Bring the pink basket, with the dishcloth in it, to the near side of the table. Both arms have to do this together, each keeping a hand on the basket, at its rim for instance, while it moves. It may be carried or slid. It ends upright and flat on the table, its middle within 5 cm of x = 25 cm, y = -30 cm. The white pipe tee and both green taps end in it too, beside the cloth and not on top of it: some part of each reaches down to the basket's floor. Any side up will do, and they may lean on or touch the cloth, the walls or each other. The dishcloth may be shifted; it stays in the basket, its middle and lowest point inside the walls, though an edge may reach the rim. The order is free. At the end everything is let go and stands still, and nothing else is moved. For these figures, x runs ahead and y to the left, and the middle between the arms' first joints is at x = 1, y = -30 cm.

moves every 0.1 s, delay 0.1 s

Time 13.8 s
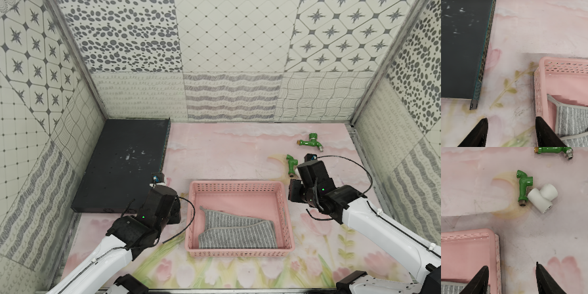C551 R571688363497579562599510493050 L460687347503572569600491505050

R506497530500496503500 L485504494497508501519
R510497540501498503500 L476502496498505500511
R506497533502498503500 L484499497500505499500
R504497534502497503500 L493499497500507499500
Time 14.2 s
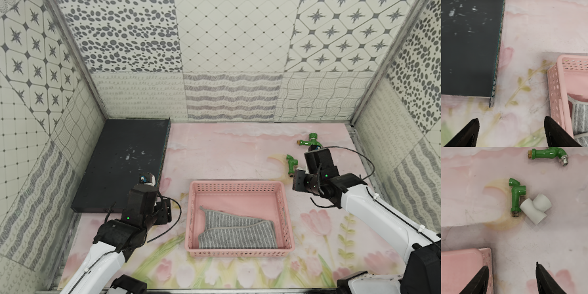C551 R577688373498580560599510490050 L450688346502574567600493505070

R506499536502497504500 L498500497500507499500
R511499545503499504500 L496500498500506499500
R508500535503499503500 L497499499501504498500
R505502534503498503500 L501498499501504498500
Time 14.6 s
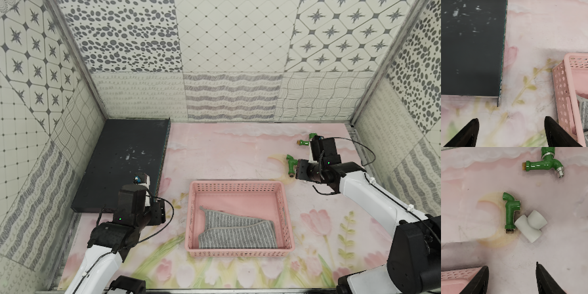C551 R582689383498580560599511488050 L447688345503575566600494502070

R506502537503498503500 L505498499501504498500
R511504545503499504500 L505497499501504498500
R509503535503499503500 L503497500501503499500
R508504534503498503507 L503497500
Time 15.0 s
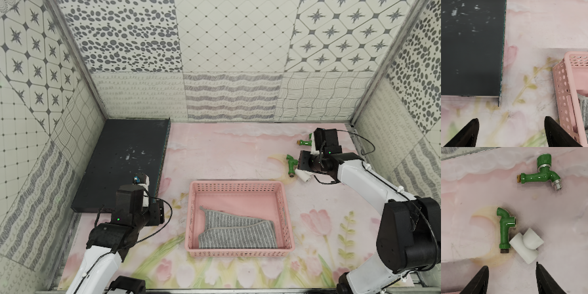C551 R586691392498580560598512487050 L448689345505575566600493500070

R508505536503498503507 L502497500
R511507545503499504500 L501497500
R510507535503499503500 L501498500
R510508533502499503500
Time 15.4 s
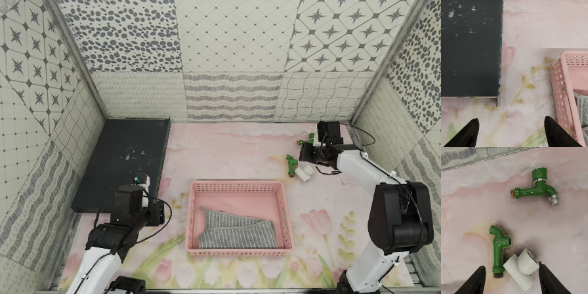C551 R590693402498579561598514485057 L448688345507574567600492498070

R509507535502499503500
R513507544503499503500
R510509533502499503500
R510511531501499503505
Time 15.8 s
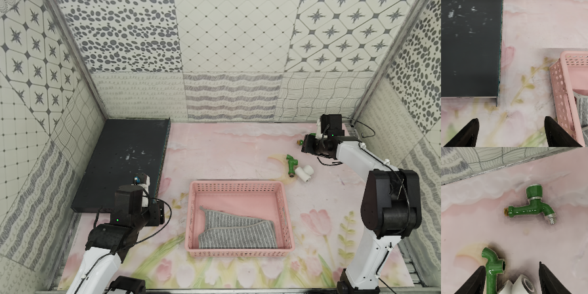C551 R595695413499578562597515483057 L448688345507574567600492498070

R510511534501499503505
R513511542501500503500
R511513530
R511517526498500503500
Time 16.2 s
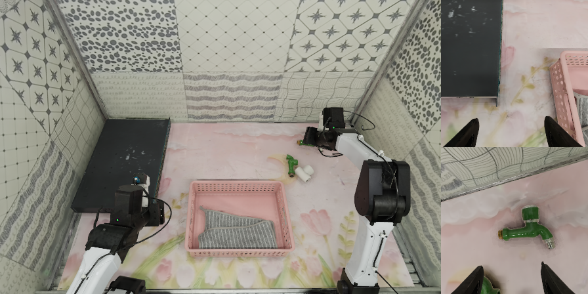C551 R600696424499577564597517481061 L448688345507574566600492498070

R511518528498499503500
R513517535499500504500
R511518527498499503500
R509519520497499503506
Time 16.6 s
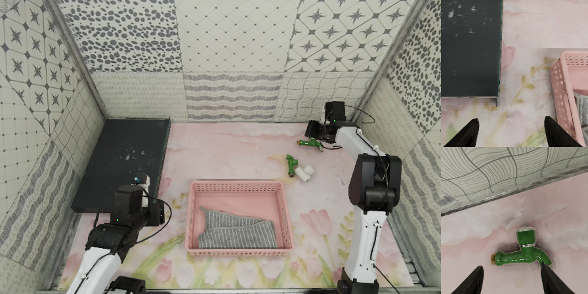C551 R605698434500576565596518479061 L448688345507574566600492498070

R506517516497499503506
R504516517498499503500
R504516515498499503500
R504517511497499503500
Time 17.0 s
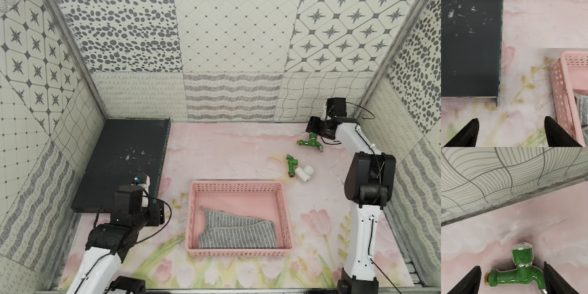C551 R608700441501576565596519477067 L448688345507574566600492498070

R504517509497499503500
R503517507497499503500
R502516507497499503500
R502516507497499503500
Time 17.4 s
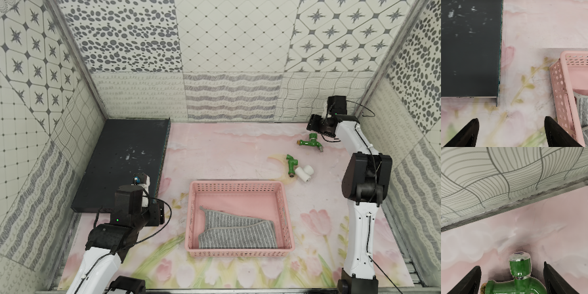C551 R610701444501576565595519476067 L448688345507574566600492498070

R501516508498499503500
R500516504497499503500
R499516502497498503500
R499515500497498503500
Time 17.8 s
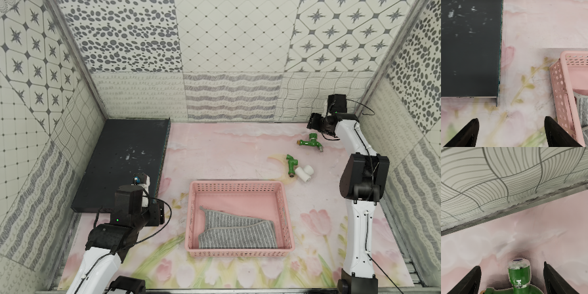C551 R611701446501576564595519476067 L448688345507574566600492498070

R499514500498498503500
R499514500498499503500
R499514501499499503500
R498513501
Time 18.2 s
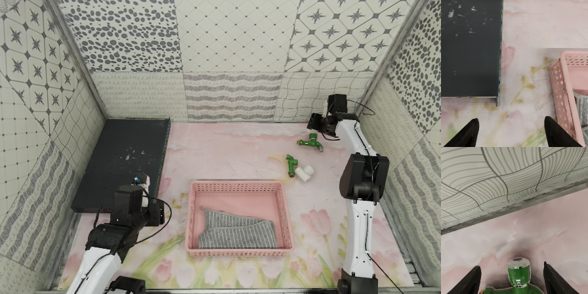C551 R611702446500577564595520476067 L448688345507574566600492498070

R499509501
R499504501
R500501502
R500501501
